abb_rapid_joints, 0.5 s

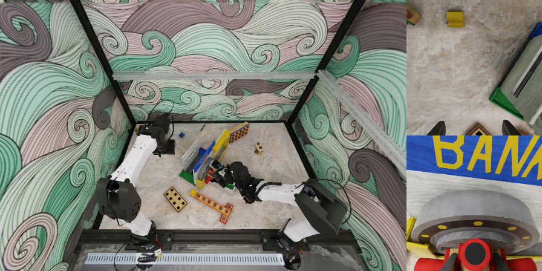R joints 45 89 36 26 -7 -14, 288 12 113, 54 72 -44, 83 -53 16, 32. L joints -11 93 88 -65 -4 -11, 362 245 191, 34 0 -94, 1 -100 1, 52. Camera -116 52 876, 65 1 -76, 0 -100 -1
T_ROB_R: MoveAbsJ [44.5,88.8,36.2,26.3,-7.2,-14.1], vmax, fine, tool0;
T_ROB_R: g_MoveTo 32.1;
T_ROB_L: MoveAbsJ [-11.1,92.9,87.8,-64.8,-3.5,-10.6], vmax, fine, tool0;
T_ROB_L: g_MoveTo 52.3;

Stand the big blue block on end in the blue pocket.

T_ROB_R: MoveAbsJ [44.4,89.0,36.3,25.7,-7.0,-14.8], vmax, fine, tool0;
T_ROB_R: g_MoveTo 53.7;
T_ROB_L: g_MoveTo 53.0;
